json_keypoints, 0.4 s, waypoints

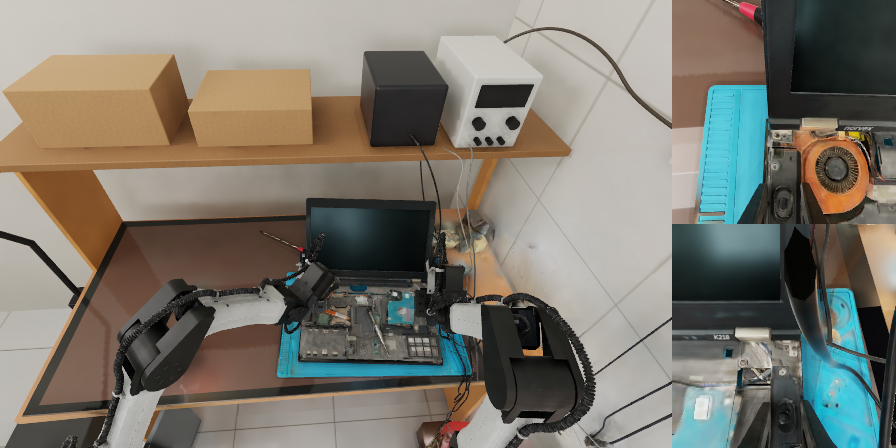R 397 -329 36, 65 -3 -76, -3 -100 1, 21. L 415 -12 36, 67 -5 -74, -3 -100 4, 23. Camera -102 -63 822, 70 -2 -71, -2 -100 2
{"right": {"points": [318.0, -325.0, 126.5, 397.2, -308.1, 35.6, 395.8, -348.9, 36.0]}, "left": {"points": [334.5, -5.8, 124.8, 414.2, -33.1, 36.7, 415.4, 9.8, 35.0]}}

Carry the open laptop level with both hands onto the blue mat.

{"right": {"points": [317.7, -325.0, 118.9, 398.3, -302.4, 29.0, 396.7, -354.7, 29.6]}, "left": {"points": [334.2, -6.6, 116.4, 415.7, -41.7, 30.6, 417.1, 16.1, 27.8]}}
